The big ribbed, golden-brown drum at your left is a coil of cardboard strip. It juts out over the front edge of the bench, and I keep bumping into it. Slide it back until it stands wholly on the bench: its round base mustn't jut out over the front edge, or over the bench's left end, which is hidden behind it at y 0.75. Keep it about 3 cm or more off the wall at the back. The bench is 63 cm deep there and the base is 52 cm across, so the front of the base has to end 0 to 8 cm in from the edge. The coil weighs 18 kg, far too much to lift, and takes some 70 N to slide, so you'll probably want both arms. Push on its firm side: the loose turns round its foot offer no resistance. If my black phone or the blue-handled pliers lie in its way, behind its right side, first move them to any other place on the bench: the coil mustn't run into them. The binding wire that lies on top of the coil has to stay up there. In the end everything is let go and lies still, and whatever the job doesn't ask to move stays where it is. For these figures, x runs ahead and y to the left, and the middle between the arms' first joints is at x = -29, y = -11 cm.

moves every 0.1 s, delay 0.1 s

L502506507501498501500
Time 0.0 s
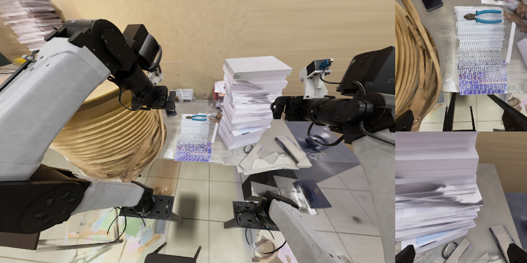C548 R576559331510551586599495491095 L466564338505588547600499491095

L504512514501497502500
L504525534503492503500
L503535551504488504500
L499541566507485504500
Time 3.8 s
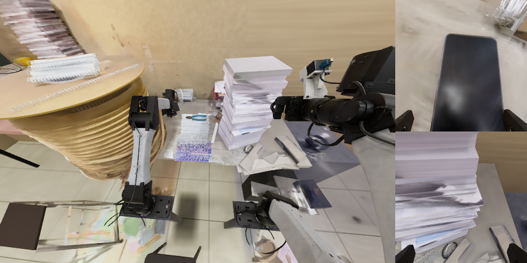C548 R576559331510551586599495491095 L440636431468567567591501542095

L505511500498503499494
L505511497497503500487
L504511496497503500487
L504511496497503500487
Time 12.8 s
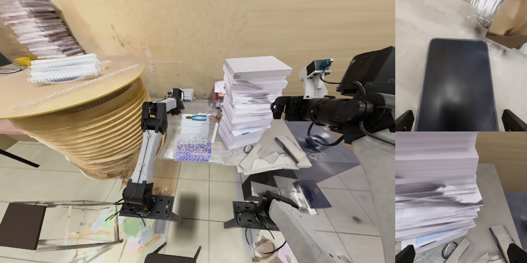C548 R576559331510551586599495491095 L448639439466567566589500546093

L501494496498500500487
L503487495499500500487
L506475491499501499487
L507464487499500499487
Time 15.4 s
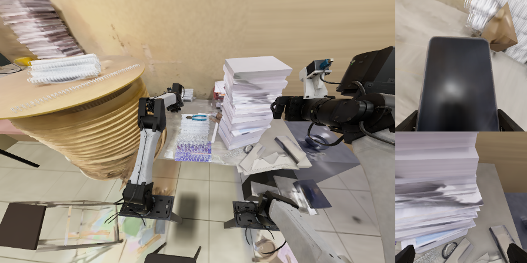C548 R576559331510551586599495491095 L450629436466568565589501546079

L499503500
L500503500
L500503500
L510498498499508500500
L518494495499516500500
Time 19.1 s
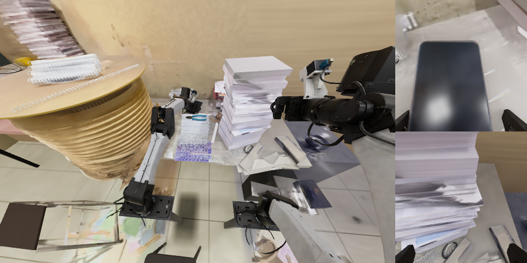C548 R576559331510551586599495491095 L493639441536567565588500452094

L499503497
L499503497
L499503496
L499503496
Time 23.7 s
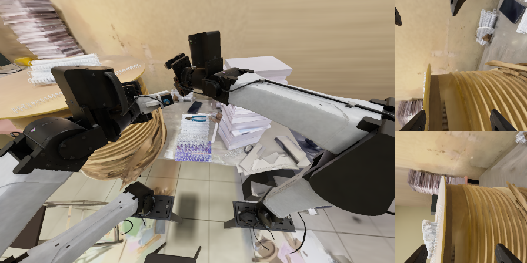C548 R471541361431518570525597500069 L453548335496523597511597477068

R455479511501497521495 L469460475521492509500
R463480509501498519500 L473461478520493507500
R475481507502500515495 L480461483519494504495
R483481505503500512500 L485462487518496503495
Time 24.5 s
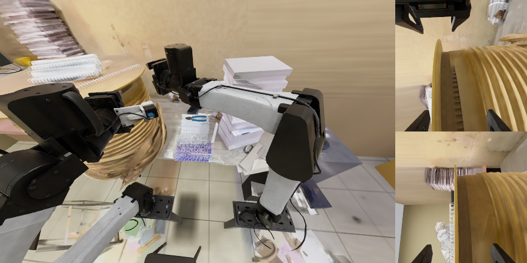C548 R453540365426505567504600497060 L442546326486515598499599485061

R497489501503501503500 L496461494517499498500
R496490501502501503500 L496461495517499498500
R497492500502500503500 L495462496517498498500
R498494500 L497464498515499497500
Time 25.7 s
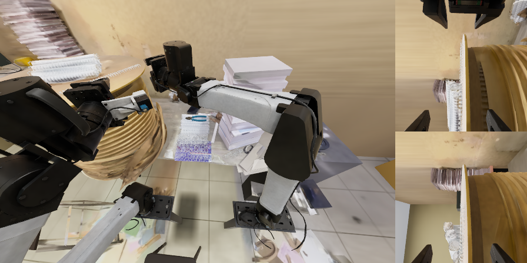C548 R452537365426501567500600500060 L441536325485500599500600501061

L502503501
L502503501
L501503500
L501503500
L501503500
L501503500
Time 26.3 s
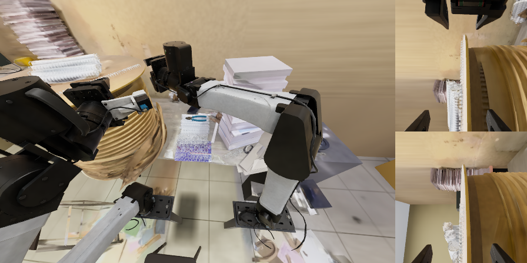C548 R452537365426501567500600500060 L441536325485499599500600501061

L500503500
L500503500
R497501499 L497503500499497500500
R494501499500501499500 L494504500499495500500
R492501500 L491504500499493500500
R490501500 L486504500499490500500
R489502499500502499500 L485505501499489500500
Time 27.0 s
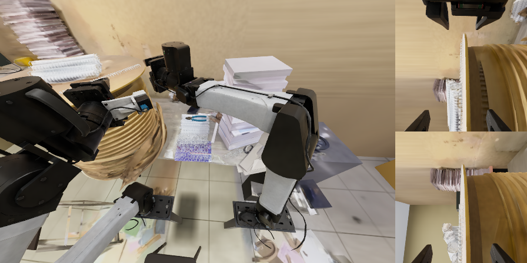C548 R451537366426501567500600500060 L440536325483500599500600500061

R489502499 L485506501499488500500
R489503500500503499500 L485506502499488500500
R489503500500503499500 L485507503499488500500
R490503500500504499500 L485506503500488500500
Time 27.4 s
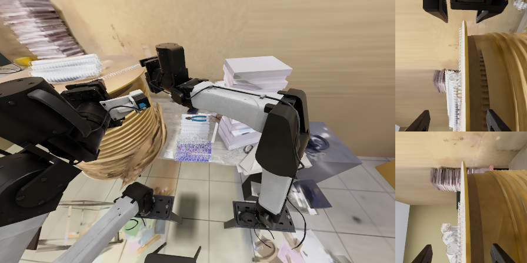C548 R447538366427500568500600500060 L437537324474500597500600500061

R490503500500503499500 L485506503500488500500
R490502500500503499500 L486505503500488500500
R491502500500503499500 L486504503500488500500
R492502500500503499494 L488504503500490500494
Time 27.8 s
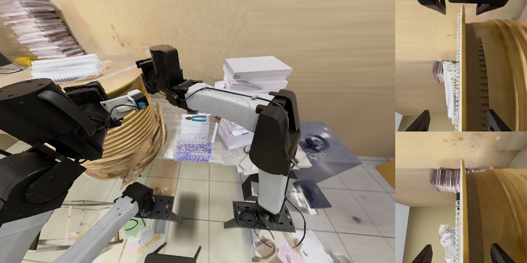C548 R444538366428500569500600500060 L433538324465500594500600500061

R494503499499503498494 L490504503500491500494
R496502500500502498487 L493503503500494500487
R498502500500502498487 L495503503500495500487
R499503500500501498487 L496503503500497500487
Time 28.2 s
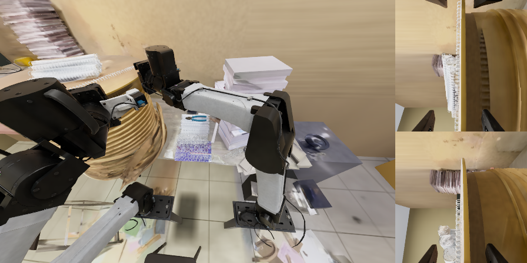C548 R442538366429500570500600500047 L431538324460500592500600500048

R498503500499501498487 L497503504500497500487
R498503500499501498487 L497503504500497500487
R498503500500501498487 L499503504500498500487
R498503499500500499487 L499501503500499500487
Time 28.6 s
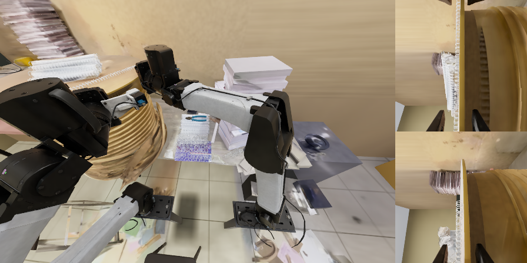C548 R442538366429500571500600500028 L430538325458500591500600500028

R499503500500500499487 L498500501501499499487
R499502500500500499489 L499499500501500499489
R500502500500500499491 L500500500500501500491
R500501500500500500493 L501500500500501500493
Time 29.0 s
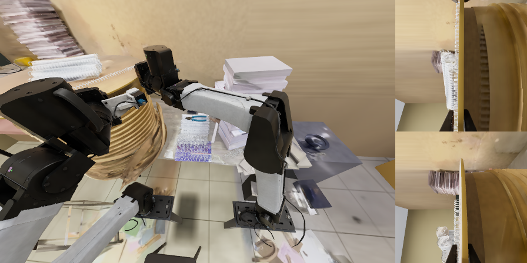C548 R441539366430501571501600499008 L430539325456500590500600500009

R500499500500500500495 L501499500500501500495
R500499500501500500495 L501498500501501499495
hold
hold
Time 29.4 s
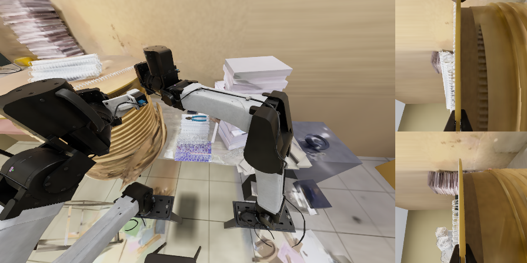C548 R441539366430502571501600498005 L429539325456501590499600499005

R500499500501500500504 L501498500501501499504
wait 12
R511491511503505502500 L506497504501503499500
R522482522504511505500 L511496509502506499500
R531475530506515508500 L515494513502508499500
R539468536507519510500 L518492516503510499500
R546463540508522511500 L522491518504512499500
R552459545509524513500 L525490520504514499500
R554458546510525513500 L526490521504514499500
R556456547510526514500 L526489522504514499500
R556456548510526514500 L527489523504514499500
R557456549510526513500 L527489524504514498500
R557456551510526513500 L528489525504514498500
R557456552510525514500 L528489525504514498500
R557457552511525514500 L529489526505514498500
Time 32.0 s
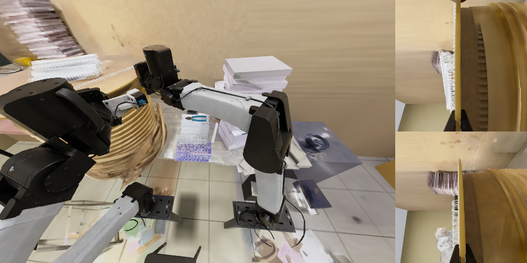C548 R441539367430502571501600498005 L429539325456501590499600499005

R500500500500500500500 L500500500500500500500
R500500500500500500500
R502499498
R504499501 L502500502
R516492513502508502500 L511499507500506500500
R528485524503513505500 L519498513501511500500
R539479533505518506500 L525497517501515499500
R548473539506523508500 L532496522502518499500
R557468545507527510500 L538495525502521499500
R566464552508531511500 L544494528502525499500
R572461555509533512500 L547494529503527499500
R578458558510535513500 L551493531503529499500
R580457559510536514500 L553493532503529499500
R582456560510537514500 L554493532503530499500
R582456561510537514500 L554493533503530499500
R582456562510536514500 L555493534503530499500
R582457564510536514500 L556493535503529499500
R583457565510536514500 L557493536503529499500
R583456566510536514500 L557493537503529499500
R583456567510536514500 L558493538503529499500
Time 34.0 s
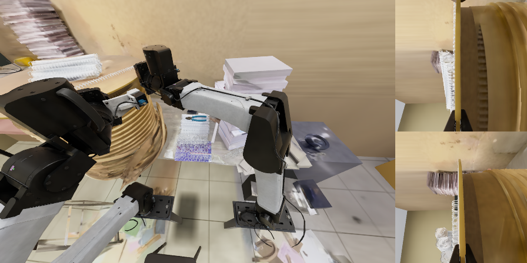C548 R441539367430502571501600498005 L429539325456501590499600499005

R583457568510535513500 L559493539503529499500
R584457568510535513500 L559493539503529499500
R583457566510535513500 L558493537503529499500
R500500500500500500500 L500500500500500500500
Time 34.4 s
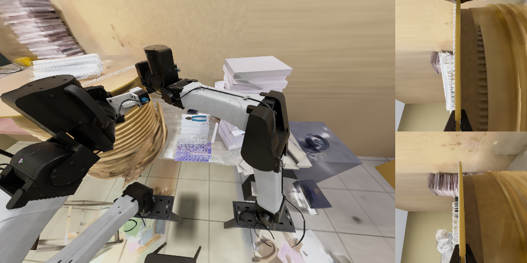C548 R442539369431502572501600498005 L430539327456501590500600499005

L500500500500500500500
R504499504
R505499505 L503500501
R516490516502507503500 L509498507501505500500
R528481526504512505500 L515497512501509499500
R537474533506516508500 L521496516502512499500
R547467541508520510500 L528494520502515499500
R553462545509522511500 L532493522503518499500
R560458549510525513500 L535492524503519499500
R562456550510525513500 L536492525503520499500
R564455551511526513500 L537492526503520499500
R564455552511526513500 L538492527503520499500
R564455554511526513500 L538492528503520498500
R564455555511525513500 L539492529503519498500
R565455555511525513500 L539492529503519498500
R564455554511525513500 L539492528504519499500
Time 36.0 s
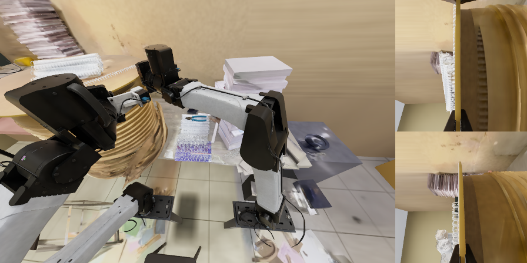C548 R442539370430502572501600498005 L431539328456501590500600498005

R564455554511525513500 L539492527504519499500
R565455554511525513500 L539492528504519499500
R565456554511525513500 L539492528504519498500
R565456554511525513500 L539492528504519498500
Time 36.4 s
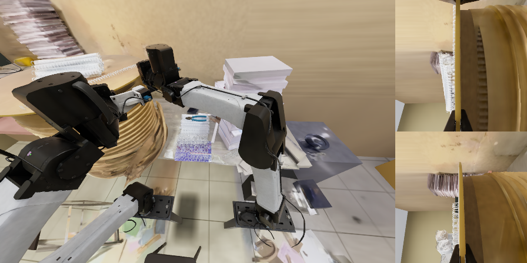C548 R442539371430502571501600498005 L431539329455501589500600498005

R565456554511525513500 L539492528504519498500
R565456555511525513500 L540492528504519498500
R566456555511525513500 L540492528504519498500
R566456555511525513500 L540492528504519498500
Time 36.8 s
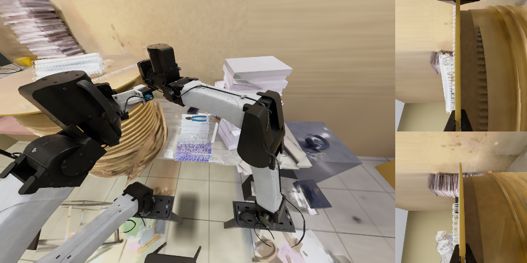C548 R442539372430501571501600498005 L432539330455502589500600498005

R565456555511525513500 L540492528504519498500
R566456555511525513500 L540492528504519498500
R566456555511525513500 L540492528504519498500
R566457555511525512500 L540492528504519498500
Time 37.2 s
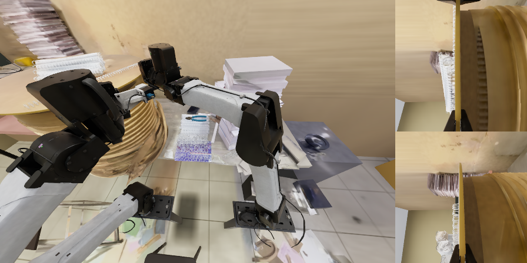C548 R442539373429501571501600498005 L432539331454502589500600498005

R566457555511525512500 L540492528504519498500
R566457555511525512500 L540492528504519498500
R567457555511525512500 L540491528504519498500
R567457555511525512500 L540491527504519498500
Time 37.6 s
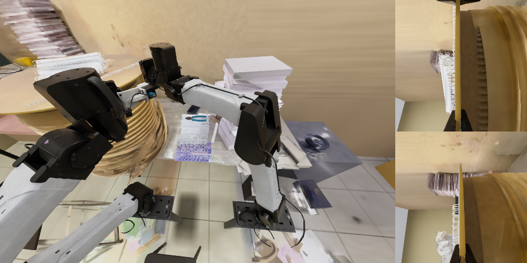C548 R442539375429501570501600498005 L433539333453502588500600498005

R567457555511525512500 L541491528504519498500
R567457555511525512500 L541491528504519498500
R567458555511525512500 L541491528504519498500
R567458555511525512500 L541491528504520498500
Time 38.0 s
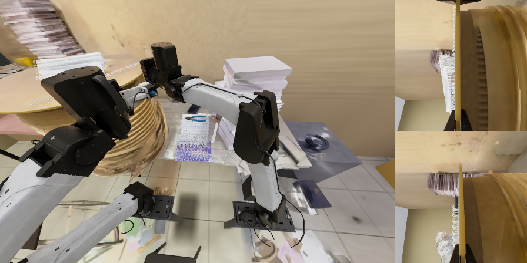C548 R442539376428501569501600498005 L434539334452502588500600498005

R567458555511525512500 L541491528504520498500
R567458556511525512500 L541491528504520498500
R567458556511525512500 L541491528504520498500
R567458556511525512500 L541491528504520498500
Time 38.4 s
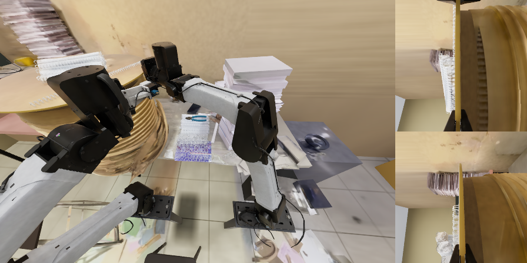C548 R442539377427501569500600499005 L434539335451502587500600498005

R568458555511526512500 L541491528504520498500
R568458555511526512500 L541491528504520498500
R568458556511526512500 L541491528504520498500
R568459557511526512500 L542491528504520498500
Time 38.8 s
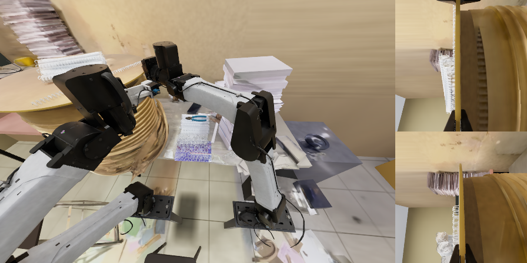C548 R442539378427501568500600499005 L434539336450501587500600498005

R568459557511526512500 L542491528504520498500
R568459556511526512500 L541491528504520498500
R568459556511526512500 L541491528504520498500
R568459556511526512500 L542491528504521498500
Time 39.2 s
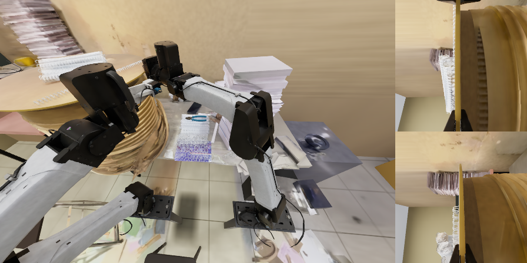C548 R442539380426501567500600499005 L435539337449501586500600498005

R568460556511526511500 L542491528504521498500
R569460557511526511500 L542491528504521498500
R569460557511526511500 L542491528504521498500
R569460557511526511500 L542491529504521498500
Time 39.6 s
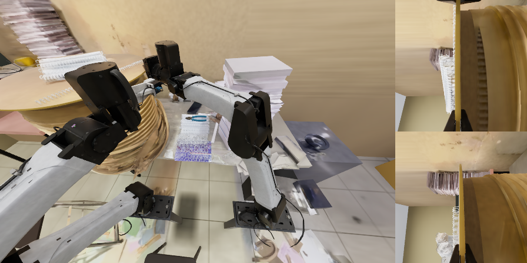C548 R442539381426501567500600499005 L435539339448501585500600498005

R569460557511526511500 L542491528504521498500
R569461557510526511500 L542490528504521498500
R569461557511526511500 L543490528504521498500
R570461557511526511500 L543490528504521498500
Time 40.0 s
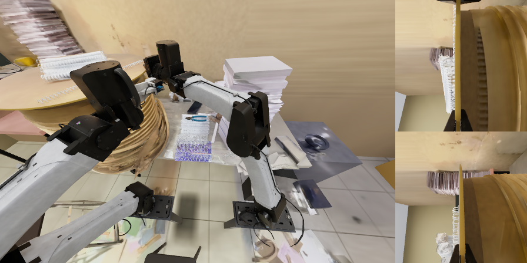C548 R442539383425501566501600498005 L436539340447501585500600498005

R570461557511526511500 L543490528505521498500
R555469546508520509500 L534492522504517498500
R540477535506514507500 L525494516503512499500
R529484525504510505500 L518496511502509499500
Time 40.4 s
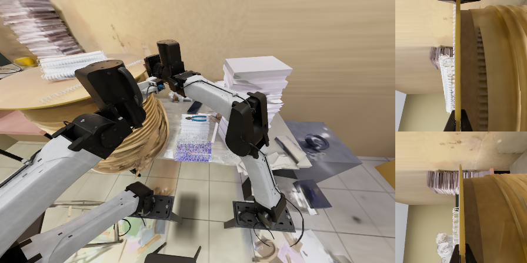C548 R442539383424501565500600499005 L436539341446501584500600498005

R518491516502505503500 L511497506501505500500
R511495510501501501500 L506498503501502500500
R504500503500497500500 L502499499500499500500
R505500503 L502499499
R506500505 L502499499
R506500505 L502499499
R506500505 L502499499
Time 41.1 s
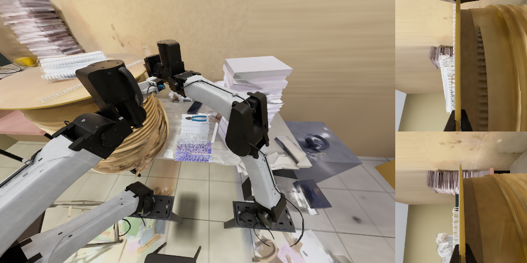C548 R442539383424501565500600498005 L436539341446501584500600498005

R506500505 L502499499
R506500505 L502499499
R506500505 L502499499
R506500505 L502499499
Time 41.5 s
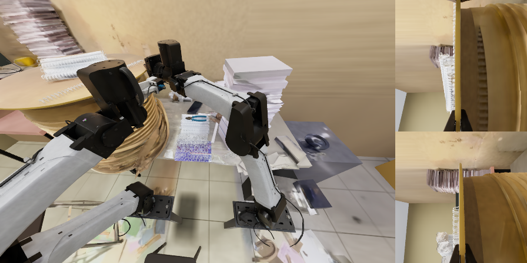C548 R442539383423501564500600499005 L436539341445501583500600499005

R505500504 L502499499
R505500504 L502499499
R505500504 L502499499
R505500504499503500500 L502499499
R505500504 L502499499
R505500504 L502499499
R504500503 L502499499
R504500503 L502499499
R504500503 L502499499
R504500503 L502499499
R504500503 L502499499
R504500503 L502499499
R504500503 L502499499
R504500503 L502499499
R504500503 L502499499
R504500503 L502499499
R518492515502508502500 L510498506501506500500
R531484528504514504500 L518497512502510499500
R542478536506519506500 L524495517502514498500
R553472544508523508500 L530493521503518498500
R560468549509527509500 L534492523504520498500
R567464553510530510500 L538491526504522497500
R569463554510531511500 L540491526504523497500
R572461556510532511500 L541490527504524497500
R572462557510531511500 L541490528505524497500
R572462558510531511500 L542490529505523497500
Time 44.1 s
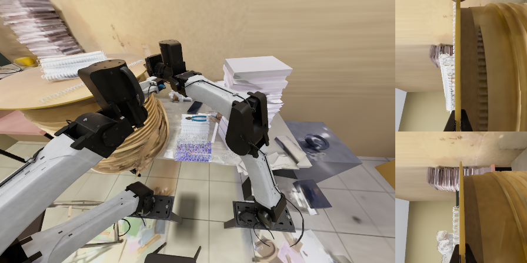C548 R442539383422501562500600499005 L436539341444501583500600498005

R572462559511531511500 L542490531505523497500
R572462560511531511500 L543490532505523497500
R572462561511531511500 L543490532505523497500
R572462561511531511500 L543490532505523497500
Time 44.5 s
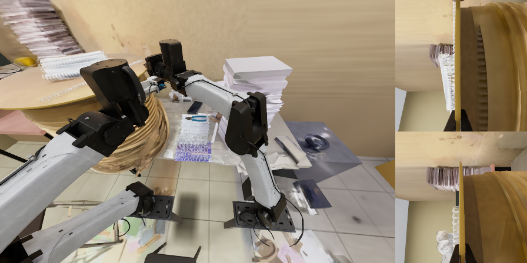C548 R442539384422501562500600499005 L436539341444501583500600498005

R572463561511531511500 L543490532505524497500
R572463561511531511500 L543490532505524497500
R572463562511531511500 L543490533505524497500
R572464562511531511500 L543490533505524497500
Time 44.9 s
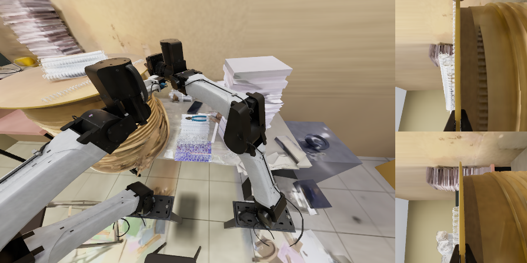C548 R443539385421501562501600499005 L437539342443501582500600498005

R572464562511531511500 L543490533505524497500
R572464561511531511500 L543490532505524497500
R572464562511531511500 L543490533505524497500
R572465562510531511500 L543490533505524497500
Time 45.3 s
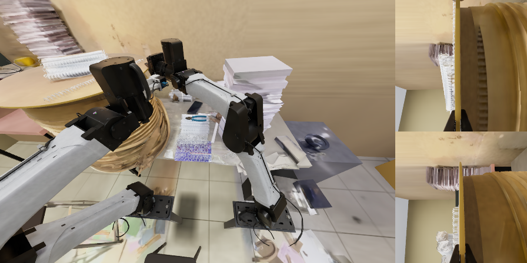C548 R443539386421501561501600499005 L437539344442502581500600498005

R572465562510531511500 L543490533505524497500
R572465562510531511500 L543490533505524497500
R572466562510531511500 L543490533505524497500
R572466562510531511500 L543490533505524497500
